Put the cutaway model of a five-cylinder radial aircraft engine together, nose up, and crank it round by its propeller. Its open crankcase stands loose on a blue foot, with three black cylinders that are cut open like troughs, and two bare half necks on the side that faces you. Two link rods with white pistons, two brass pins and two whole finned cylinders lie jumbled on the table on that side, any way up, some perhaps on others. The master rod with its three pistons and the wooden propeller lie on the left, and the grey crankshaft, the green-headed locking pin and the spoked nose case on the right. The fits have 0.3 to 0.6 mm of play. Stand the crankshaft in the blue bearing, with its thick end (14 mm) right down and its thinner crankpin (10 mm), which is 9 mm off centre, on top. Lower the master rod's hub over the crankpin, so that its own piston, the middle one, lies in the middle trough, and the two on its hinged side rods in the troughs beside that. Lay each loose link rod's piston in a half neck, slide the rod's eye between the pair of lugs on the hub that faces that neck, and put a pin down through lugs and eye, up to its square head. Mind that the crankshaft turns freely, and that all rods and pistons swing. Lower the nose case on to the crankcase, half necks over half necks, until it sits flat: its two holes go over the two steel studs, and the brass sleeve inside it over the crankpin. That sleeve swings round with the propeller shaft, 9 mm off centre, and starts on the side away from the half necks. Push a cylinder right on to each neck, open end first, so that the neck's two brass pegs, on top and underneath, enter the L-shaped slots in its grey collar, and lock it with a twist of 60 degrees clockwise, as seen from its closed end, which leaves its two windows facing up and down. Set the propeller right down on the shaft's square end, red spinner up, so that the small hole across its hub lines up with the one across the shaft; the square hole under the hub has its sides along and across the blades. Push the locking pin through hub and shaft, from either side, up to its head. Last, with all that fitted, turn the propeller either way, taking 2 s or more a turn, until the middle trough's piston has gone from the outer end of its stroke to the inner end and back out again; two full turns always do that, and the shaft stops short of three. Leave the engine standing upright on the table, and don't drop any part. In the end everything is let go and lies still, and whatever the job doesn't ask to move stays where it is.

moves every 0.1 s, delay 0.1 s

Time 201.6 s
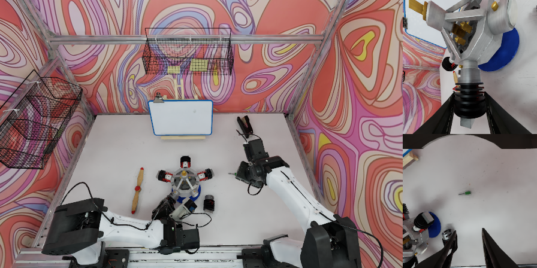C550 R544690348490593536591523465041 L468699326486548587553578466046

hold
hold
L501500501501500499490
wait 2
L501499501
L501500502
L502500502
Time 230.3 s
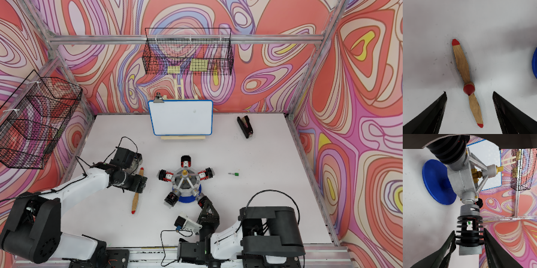C550 R506700325497519598526405519046 L430708349508595531597500475075

R498502501
R497502502
R496502502
R497503502
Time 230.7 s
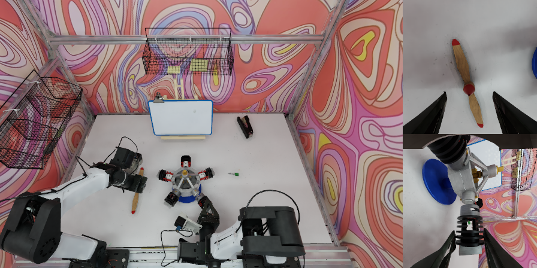C550 R505699325497518598526405519046 L430708349508595531597500475075

R498503502
R499504501
R500504500
R501504500
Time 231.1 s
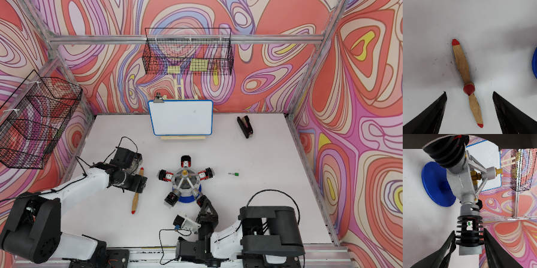C550 R504699326497518598526405518046 L430708349508595531597500475075

R502504500
R502504500
R502504500
R502504500
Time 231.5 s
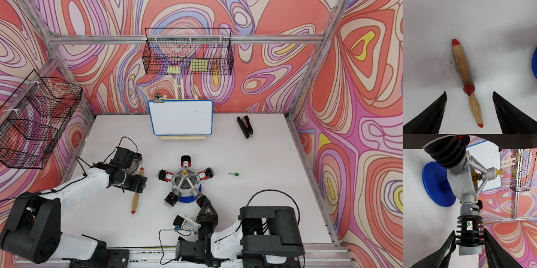C550 R504699326497518598525405518046 L430708349508595531597500475075

R501503500
R501502500
hold
hold
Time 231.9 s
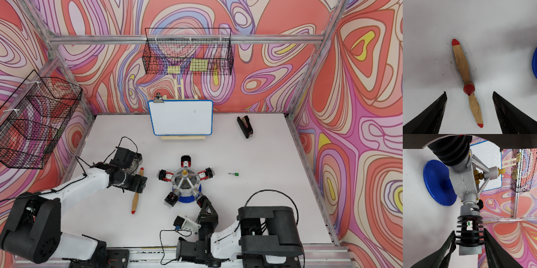C550 R504700326497518598524405518046 L430708349508595531597500475075

hold
R499500500500500501490
R499501501
R498501501
R498501501
R497500501
R497499501
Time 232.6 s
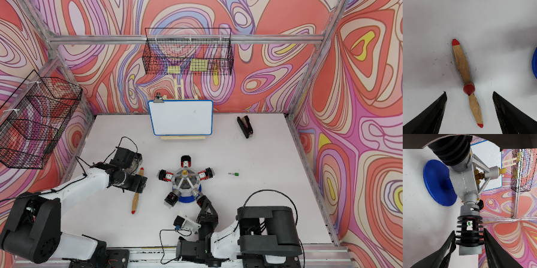C550 R504700326497518598524405518046 L430708349508595531597500475075

R498499501
R498500501
R498500501
R498500502
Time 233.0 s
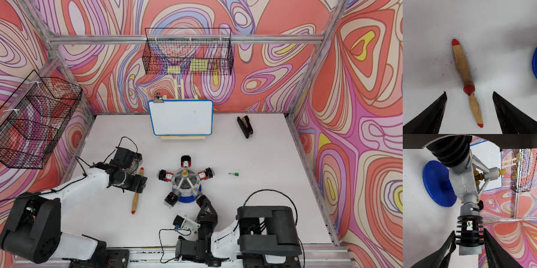C550 R504700326497518598524405518046 L430708349508595531597500475075

R498500502
R498500501
R497500501
R497500501
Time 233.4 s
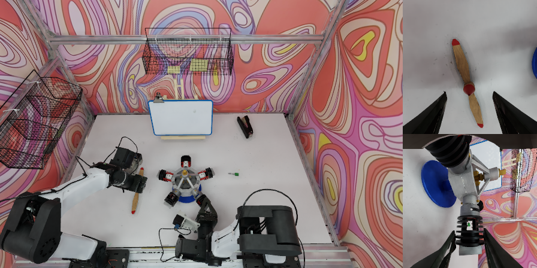C550 R504700327497518598524405518046 L430708349508595531597500475075

R497500501
R497501501
R497501501
R498501501
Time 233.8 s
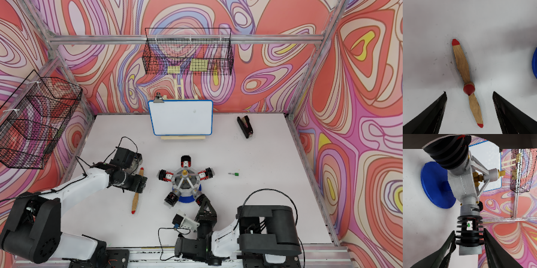C550 R503700327497517598524405518046 L430708349508595531597500475075

R498501501
R497501502
R497501502
R497501502
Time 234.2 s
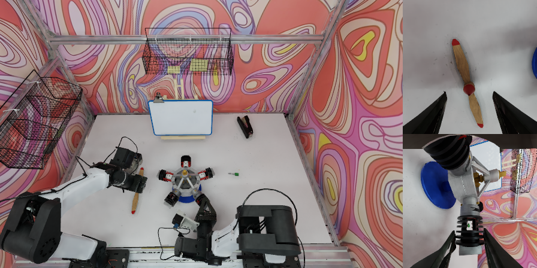C550 R503700328497518598523404518046 L430708349508595531597500475075

R497500501
R497500501
R498500501
R498500501
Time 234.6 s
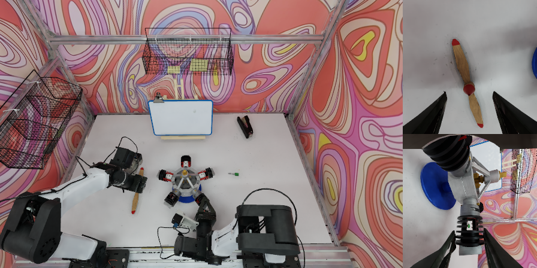C550 R503700328497518598523404518046 L430708349508595531597500475075

hold
hold
hold
hold
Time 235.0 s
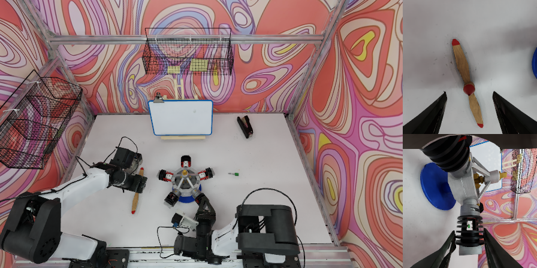C550 R502700328497518598524405518046 L430708349508595531597500475075

R499500501
hold
R498500501
R498500501
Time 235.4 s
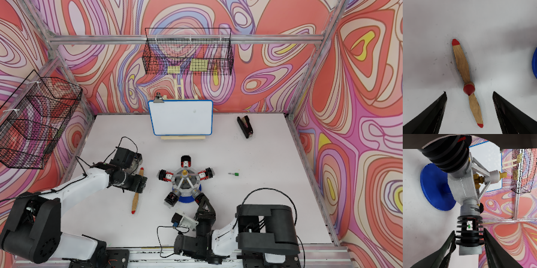C550 R502700328497518598524405518046 L430708349508595531597500475075

R498500502
R498500502
R498500502
R498500501
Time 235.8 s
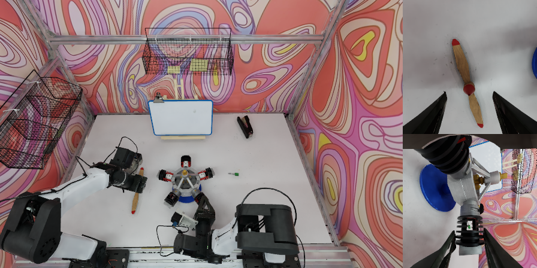C550 R502700329497518598524405518046 L430708349508595531597500475075

R498500501
R497500503
R496500504
R495500505
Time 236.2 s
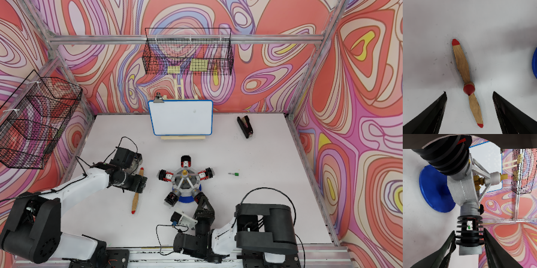C550 R501700330497518598524405518046 L430708349508595531597500475075

R495500505
R496500504
R498500502
hold
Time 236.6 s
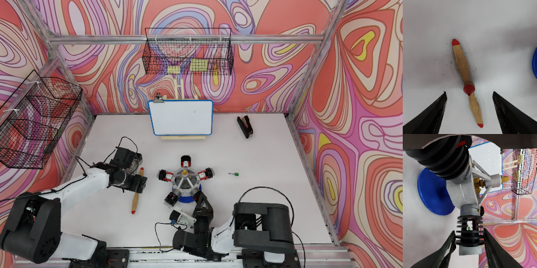C550 R500700331497518598524405518046 L430708349508595531597500475075

hold
hold
hold
hold
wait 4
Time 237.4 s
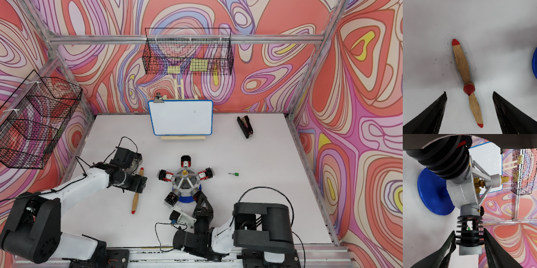C550 R500700331497518598524405518046 L430708349508595531597500475075

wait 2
R499500501498500503490
R499500501497500504490
R499501501494500507490
R499500501491500511490
R499500500488500515490
R499501500486500517490
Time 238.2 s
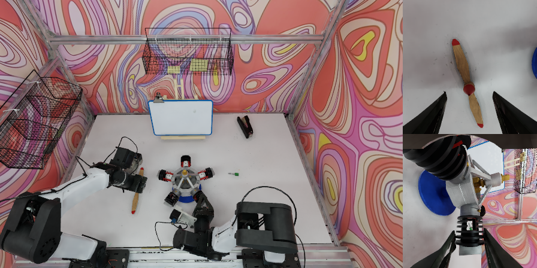C550 R500700331495523597530408523046 L430708349508595531597500475075

R499501500485500519490
R499501499485500519490
R499501499485500519490
R499501498485500519490
